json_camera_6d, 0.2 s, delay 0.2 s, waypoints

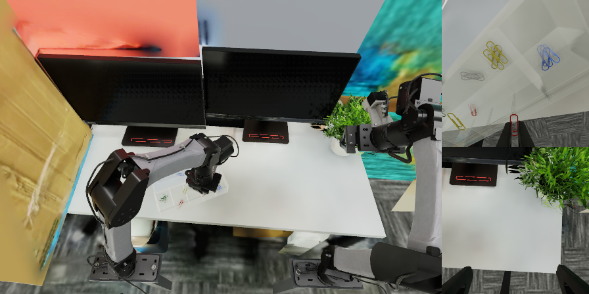R 379 -12 640, 0 11 99, 100 2 -1, 92. L -59 154 822, -6 62 78, 95 29 -16, 8. Camera 838, 1 -57 -82
{"right": {"position": [0.379, -0.012, 0.640], "rotation": [0.016, -0.994, 0.111, 1.000, 0.015, -0.006], "gripper": 0.092}, "left": {"position": [-0.059, 0.154, 0.822], "rotation": [0.320, -0.732, 0.601, 0.946, 0.285, -0.156], "gripper": 0.008}}

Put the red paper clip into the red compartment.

{"right": {"position": [0.379, -0.012, 0.640], "rotation": [0.016, -0.994, 0.110, 1.000, 0.015, -0.006], "gripper": 0.092}, "left": {"position": [-0.095, 0.146, 0.802], "rotation": [0.308, -0.768, 0.562, 0.951, 0.264, -0.161], "gripper": 0.004}}
